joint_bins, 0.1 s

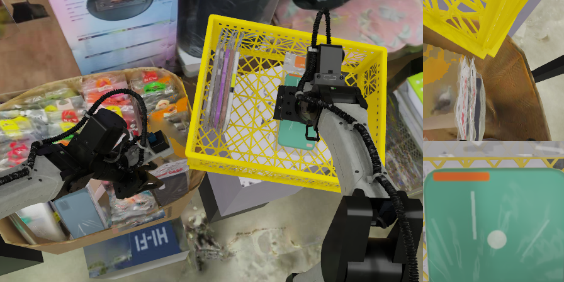R joints -4 100 71 -40 3 6, 392 -344 78, 34 -8 -94, -18 -98 2, 76. L joints -42 109 58 -6 31 16, 262 -38 30, 1 -70 -71, -92 -28 26, 39. Camera 51 -79 928, 30 -8 -95, -3 -100 8

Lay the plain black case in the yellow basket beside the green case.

128 130 128 129 128 128 175 128 128 128 128 128 128 108
